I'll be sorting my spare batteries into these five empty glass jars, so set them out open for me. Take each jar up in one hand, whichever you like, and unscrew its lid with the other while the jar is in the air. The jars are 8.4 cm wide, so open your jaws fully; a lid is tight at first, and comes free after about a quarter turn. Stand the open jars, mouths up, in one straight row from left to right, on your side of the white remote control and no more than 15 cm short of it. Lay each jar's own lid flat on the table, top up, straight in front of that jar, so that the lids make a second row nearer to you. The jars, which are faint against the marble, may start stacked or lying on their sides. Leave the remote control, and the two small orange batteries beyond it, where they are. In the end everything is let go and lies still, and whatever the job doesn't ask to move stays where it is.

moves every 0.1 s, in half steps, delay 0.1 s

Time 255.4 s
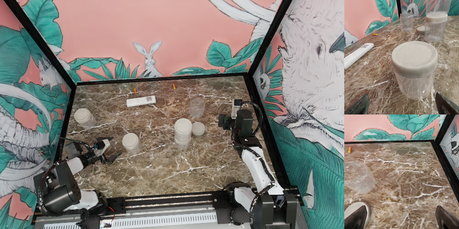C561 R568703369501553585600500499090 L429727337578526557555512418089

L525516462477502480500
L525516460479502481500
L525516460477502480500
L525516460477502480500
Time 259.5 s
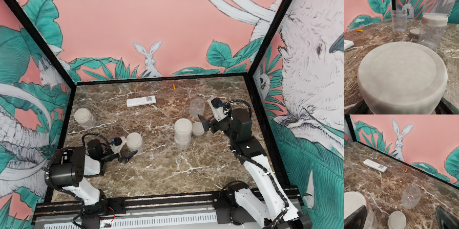C561 R531675356447533578580487559090 L448735340582525551553497415082

R340538435515430489500 L494454536512494505490
R343510445520434493500 L509414543518494505490
R347484454528438498500 L525378550526494506490
R373484481522458499500 L554354556534496506490
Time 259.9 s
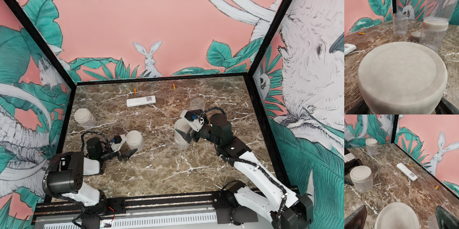C561 R505679345423532556551479583090 L449728342582525552553501415082

R396484503518474501500 L570348561536494504490
R435484512512488503500 L581348570538492505490
R463488512508496503500 L581342578542486505490
R483490507 L569356579540484505490
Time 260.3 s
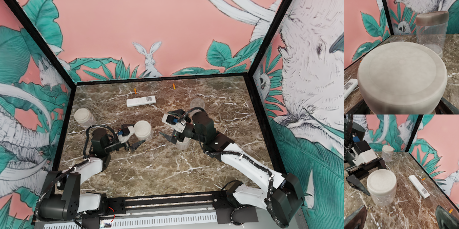C561 R489679344416529545537472588090 L463708347585518549547517413082

R492490505 L559368576538482503490
R494496506 L534404554528484500490
R496498506 L522436538520488499490
R496500506 L506458528516488501490
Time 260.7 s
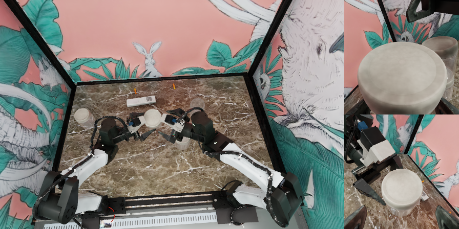C561 R488677344415527546538470588090 L474694353585514551546526415082

R496500506 L500460528516488499490
R496504504 L496452528520488497490
R496504504 L496444530522490495490
R496504504 L496444528522490495490
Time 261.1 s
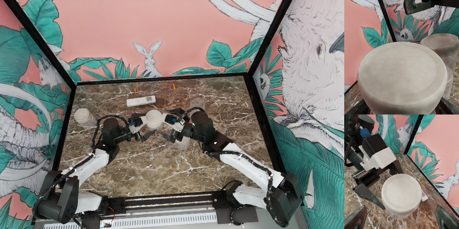C561 R488677344415527546538470588090 L475696353584517551547525415082

R496504504 L496444528522490495490
R496504504 L496444528522490495490
R496504504 L496444528522490495490
R496504504 L496444528522490495490
R496504504 L498446524522492495490
R498502502 L499454518520494497490
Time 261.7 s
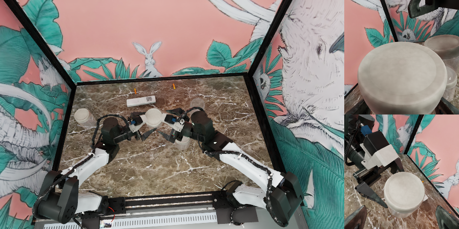C561 R487677345415527546538470588090 L475694355583516553549526417082

L499468510514498497490
L500480504510498499490
L500482504510500499490
L500482502510500499490
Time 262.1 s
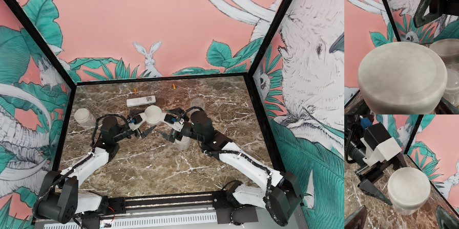C561 R487677345415527546538470588090 L475692356582514555550529418082

L502482502508500499490
L500482502508500497490
L500482502508500497490
L502482502508500497490
L502482502508500499490
L500482502508500499490
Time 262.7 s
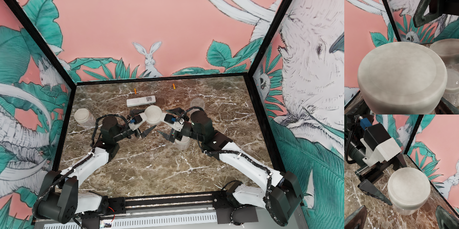C561 R487677345415527546538470588090 L475691356582513555550530419082

L500482502508500499490
L500482502508500499490
L500482502508500499490
L502482502508500499490
R489502507498500502500 L500488502506500498490
R481502517496500504500 L500496500502500498490
R464502534494502504500
R449498545496502506500
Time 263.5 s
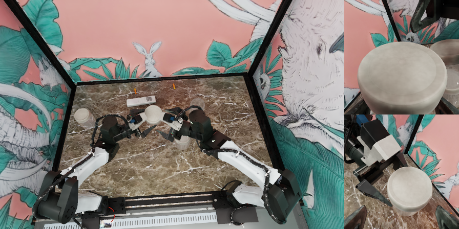C561 R486678346415529545538471588090 L475691357582513555550531419082

R447496545497502508500
R451500537499502508500
R466500522502502506500
R475498514502502506500
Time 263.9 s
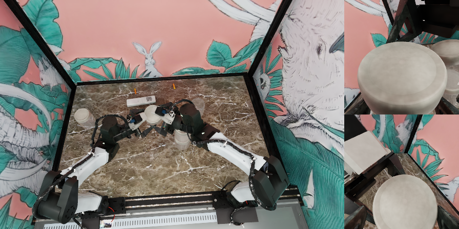C561 R478680353416529545538474589090 L475691357582512556550531419082

R486492505504500504500
R492490501506500504500
R494490498506500504500
R494490498 L502504498
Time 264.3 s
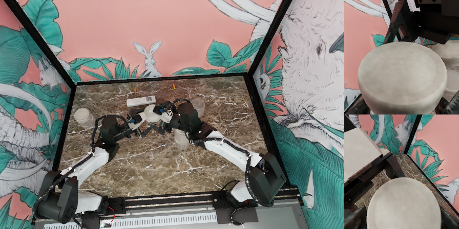C561 R477680355415528545538474588090 L475690357582511556551532420082

R496492498 L502506498
R496494498 L502506498
R496494498 L502506498
R498494498 L502506498
R498496498 L502506498
R498496498 L500506498
R498496498 L500506498
R498496498 L500506498
R498496498 L500506498
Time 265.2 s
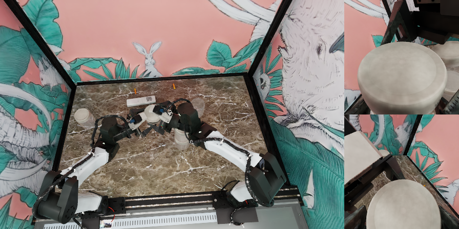C561 R476680355415527545538473588090 L475690357582511556550532420082

L500506498
L500506498
L500506498
R502506500 L500506498
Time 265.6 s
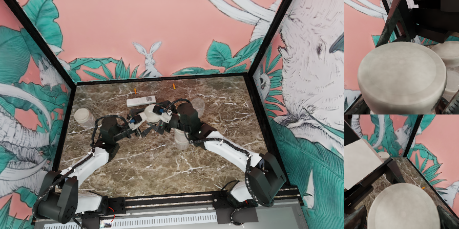C561 R476678355415526545538472588090 L475690357582511556550532420082

R502506500 L500506500
R502504500 L500506500
L500506498
L500506500
L500506500
L500506500
L500506500
L500506500
L500506500
L500504498
L500504498
hold
R500500500500500500475 L500502500
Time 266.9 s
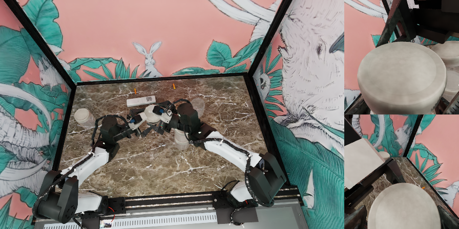C561 R476679355415526545538472588090 L475690357582511556550531419082

R500500500500500500475 L500500500
R498500498500498500483
R498500498500498500483
R500504496496490498483 L498500498500508502490
R501508492494482494490 L496500496498516504490
R499508490495472492490 L498500494497528508490
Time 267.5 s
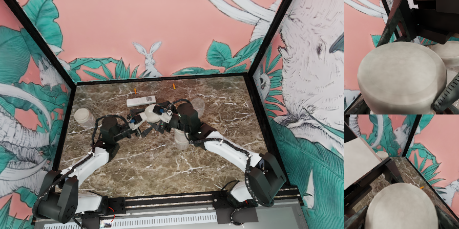C561 R476679355415526546539472588083 L475690357583512555550531419082

R497504488497462490490 L500496494497536510490
R495500488499452488490 L498492494499544512490
R495502482499446486490 L497494488497550514490
R498504476497442484490 L497496480495554514490
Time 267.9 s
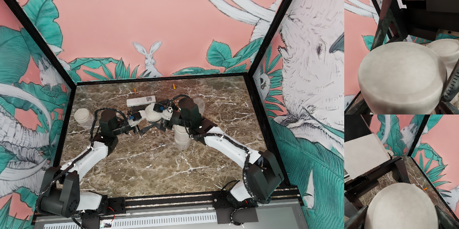C561 R476679356412530536528471592083 L475690358588516544537532413082

R500508474495442484490 L500498476493556512490
R500510472493442483490 L500498474491556509490
R500512470493442483490 L498498470489556507490
R502514466491444483490 L498498466488554505490
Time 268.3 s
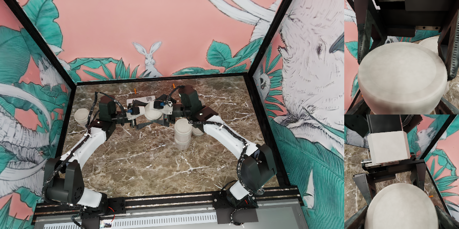C561 R476677357408536517504467594083 L475688360594523523515534407082

R502514464489446485490 L499498460486550505490
R505514462487452487490 L499498456482544501490
R505514458485456489490 L497500452480538501490
R505510456485462491490 L495504452478532499490
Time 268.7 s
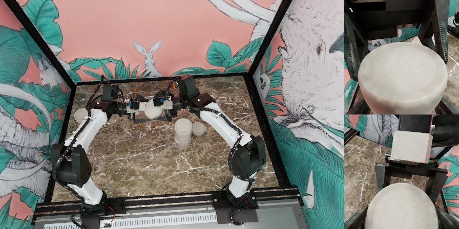C561 R476677358410543500484465592083 L475687362595530505494536407082

R507506458484466493490 L495502456478526499490
R507500462480470495490 L495504460478522499490
R506498464474474496490 L494504464478518501490
R506496468472478496490 L494504466478516499490
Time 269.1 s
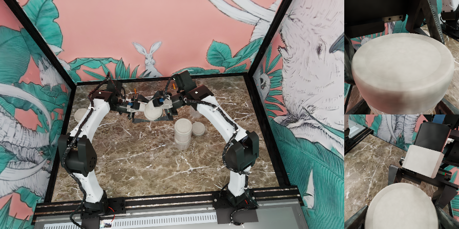C561 R476676356412546488470466589083 L474690362594534494482535408082

R508496468470482496490 L494504468476514498490
R508498470486488497490 L494504468476510498490
R506502472502492498490 L494502468476506498490
R506504476510496499490 L494498468478502499490
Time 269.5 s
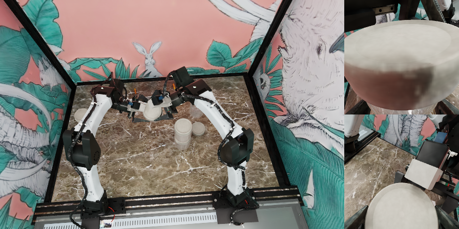C561 R476675355414547482464469588083 L474691362593535489476535409082

R505496478516496501490 L496494472478502497490
R503484486512498501490 L499498478486502499490
R502484494 L503504486492502503490
R502492496 L501502486492502503490
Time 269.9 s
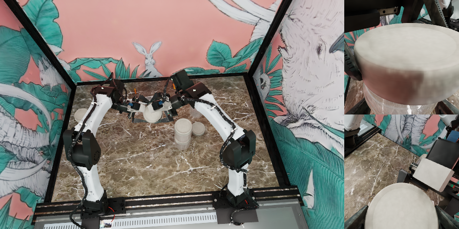C561 R476677353414549484463464586083 L474692362593536489476536410082

R504492494 L501500480488502501490
R503492492 L500496476484502499490
R503490492 L500494474482502497490
R503490492 L500494474480502497490
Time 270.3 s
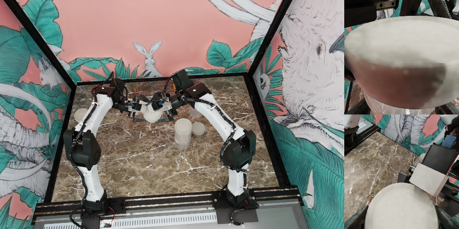C561 R476677354414549485463463585083 L474693364592539491475539412082

R503490492 L500494472480502497490
R503490492 L500492472480502497490
R503490492 L500494472478502497490
R503492492 L500494472478502497490
R503492490 L500492472478502497490
R505494490494498500490 L500494472478502497490
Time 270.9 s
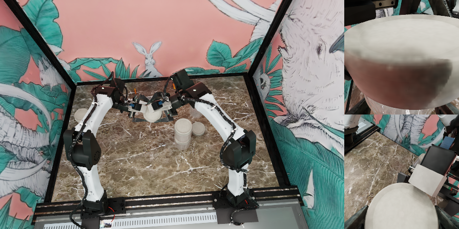C561 R476676354414549485463462585083 L474693364592539491475539412082

R505496490494498500490 L500494472478502497490
R505496490494498500490 L500494472478502497490
R503496490494498500490 L500494472478502497490
R505496490494498500490 L500492472478502497490
R505496490494498500490 L500494472480502497490
R505496490494498500490 L500492476482502497490
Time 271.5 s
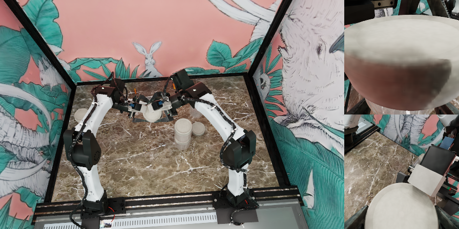C561 R476676354414549485463462585083 L474693363592539490474538411082

R505496490492498499490 L499492478484502497490
R505496490492498499490 L499492478484502497490
R503496492494498500490 L499492480484502497490
R503498492494498500490 L501492480484502497490
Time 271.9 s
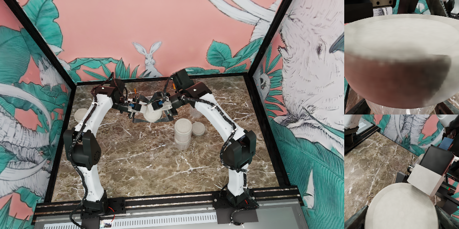C561 R476676354414549485463462585083 L474693363592539490474537411082

R503500492494498500490 L501494480484502497490
R503500492494498500490 L501494480484502497490
R503500492494498500490 L499496480484500497490
R503500492494498500490 L499496480484500497490
R502500494 L483494481478500497490
R502502498498500500490 L465492480474498498490
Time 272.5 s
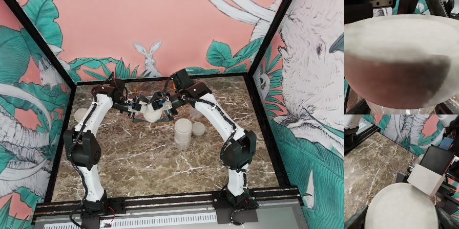C561 R476676353414549485463462585083 L474693363592539489474538411082

L433490487472492500490
L406488494472486502490
R516500501494500500490 L380492496473470512490
R530496504492498501490 L370498491472458524490
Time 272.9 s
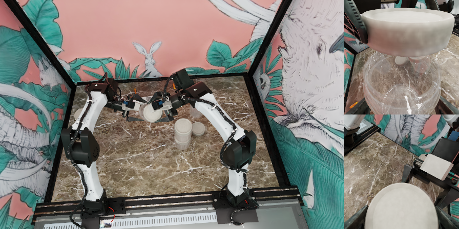C561 R476676353414550485463462585083 L465692365592539493478534408082

R549494515490500499490 L371504485470442532490
R564488524490502497490 L373496481470430534490
R529514540489510485490 L376490490474420530490
R489548547486518473490 L378496502478414525490
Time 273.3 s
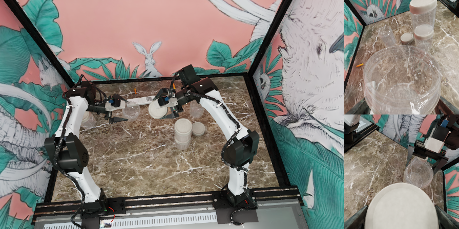C561 R483672357414550488465461585083 L444694366584552515502524403082

R432586556484530467490 L377508512479408517490
R397606563482542465490 L377514518483402509490
R379612566484554469490 L376510524490400501490
R373606574490564473490 L376502526498398498490
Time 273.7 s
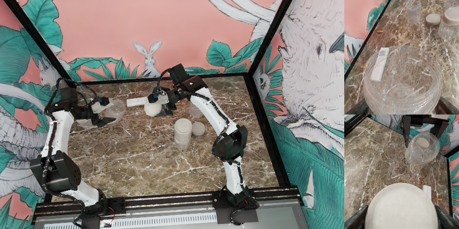C561 R473682364421561493469470590083 L426695367566562544542519411082

R377614568491574479490 L376490532509398493490
R377622564493578485490 L373486536515398489490
R376620552494584498490 L371478537525400482490
R373618545498586506490 L367472537532400478490
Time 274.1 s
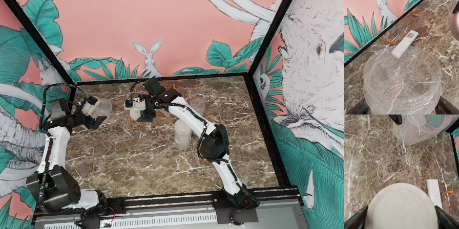C561 R453700368430571510491477597083 L410698369541560569578516440082

R373614534499590520490 L365464537540402475490
R372602525502592532490 L365452537548404475490
R381596508503594544490 L377450538550414477490
R386586498504594556490 L389448539550424479490
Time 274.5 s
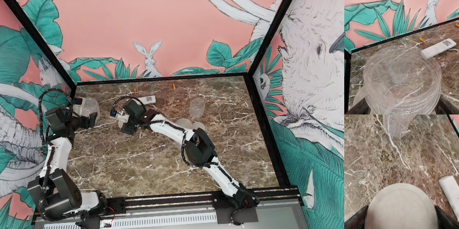C561 R433722365437571533526480594083 L394702372513551585598507481082

R402578491504588562490 L413432534547442485490
R415568488503582568490 L430426529545456493490
R444548502504566562490 L447438516534470498490
R465532514504552552490 L459452509526478502490
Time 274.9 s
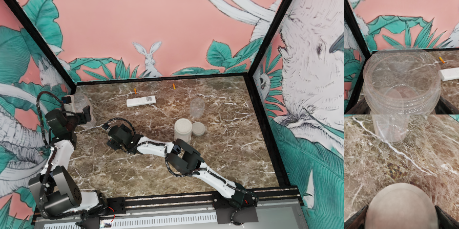C561 R417739356439559554559488580083 L385698377496537593600499505082

R484502527505536540490 L468464504520484505490
R492480532508526533490 L470470502516486507490
R496474530508518525490 L472476500514486507490
R498480524507514518490 L474476500512486507490
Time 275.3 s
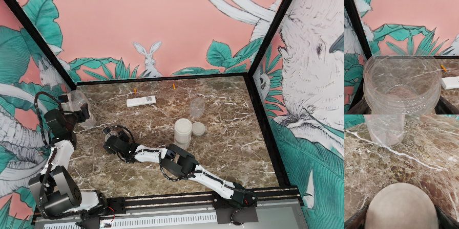C561 R413743355439550562570497571083 L384695378494532595600497507082

R503490522505512512490 L474478500512486507490
R505496520503510510490 L474480500512488507490
R505498520503510508490 L476478500512488507490
R505498518503510508490 L476478500512488507490
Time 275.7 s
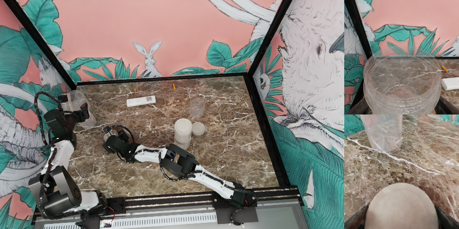C561 R413742356439548563571499570083 L383694378493531595600497508082

R505498516503510508490 L476480500512488507490
R505498518503510508490 L476480500512488507490
R505498518505510508490 L476478500512488507490
R505498518505510508490 L476480498510488507490
R505498518503510508490 L476480498510488507490
R507500518504510506490 L476480498510488507490
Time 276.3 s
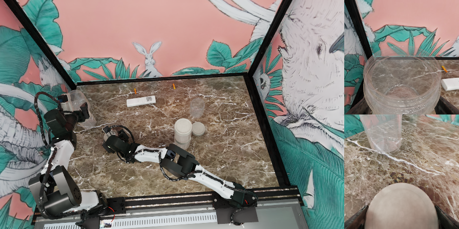C561 R412741356439547563572499570083 L383694378493531595600497508082

R507500518504510506490 L476480498510488507490
R507500518504508506490 L476480498510488507490
R507500518504508506490 L478480499510490505490
R505500518504508506490 L484482499510492505490
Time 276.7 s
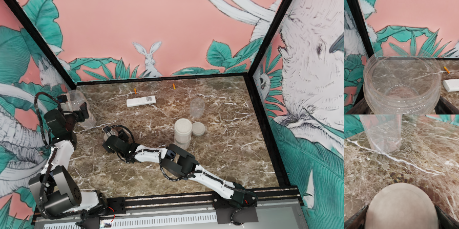C561 R412741356439547563572499570083 L382694378490530595599498511082

R505500516504508506490 L490484499508496503490
R505500516504508506490 L496488500506498502490
R505500516504508506490 L498488500
R505500516504508506490 L498490500
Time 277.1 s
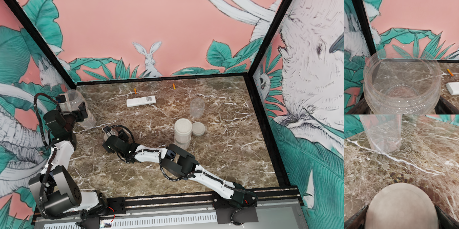C561 R412741356439547563572499570083 L381693378488528595599499513082

R505500516504508506490 L498490500
R503502514504508506490 L498490500
R503504510502506504490 L498492500
R503508508 L498490500
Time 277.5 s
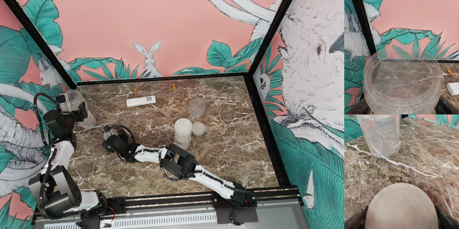C561 R412740357439545565573500568083 L380693378488528595599499513082

R504510506 L498492500
R504510506 L498492500
R505516508 L500496500502500500490
R507520511 L500500500
R509532517500504498490
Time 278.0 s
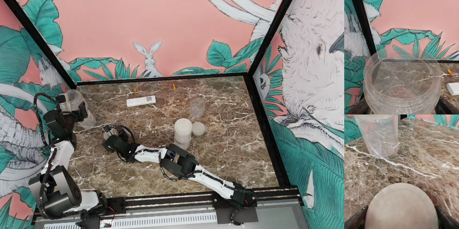C561 R412740358439544566574501568083 L380693378488528595599499513082

R511542519500506498490
R509544517
R507540515 L500496500
R501524510
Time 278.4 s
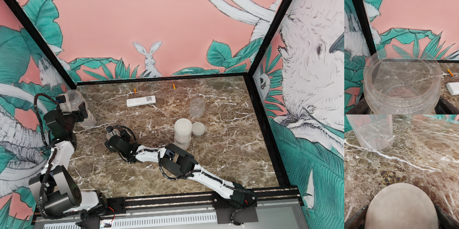C561 R414745360441545567575500566083 L380693378488528595599499513082

R503526508
R506526506
R506526506
R502522496500500496514
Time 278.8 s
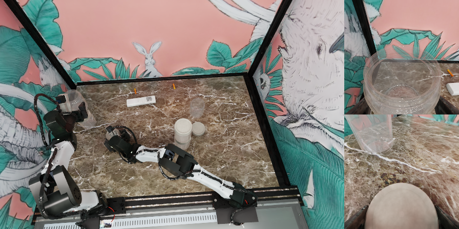C561 R413745360440543567575501566083 L380693378488527595599499513082

R497518488498498494508
R497518488498498494507
R498516494
R506490496
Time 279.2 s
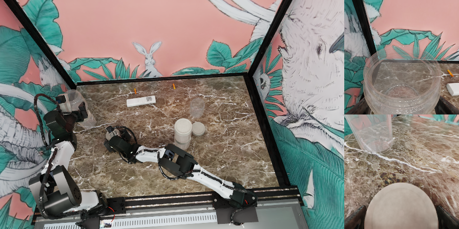C561 R413746360440543568575501566089 L380693378488527595599499513082

R510466497498500494500
R515438489498500494500
R517410481498500494500
R525378480
R529352480502502500500
R557342490502508502500 L526488502502502502490
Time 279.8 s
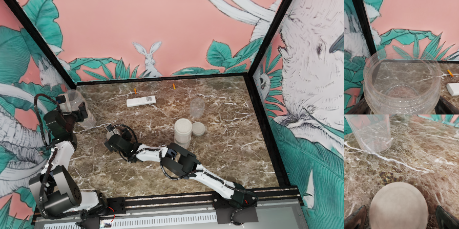C561 R417739359442546567575499566089 L380693378488527595599499513082

R584344502500514500500 L552478504508502503490
R608352505498518498500 L596494506508500503490
R622356508496520498500 L634504511510500503490
R632360511496520498500 L635538513508496503490
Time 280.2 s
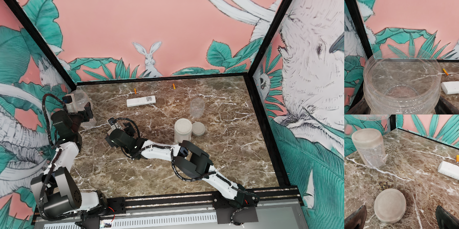C561 R427718357445545570578499562090 L390695378490527596599499511082

R636364511496522496500 L613566514504490500490
R638372507496522496500 L565596512504486500490
R638380503494520494500 L535620512504484500490
R648404500495520492500 L506620506508484503490
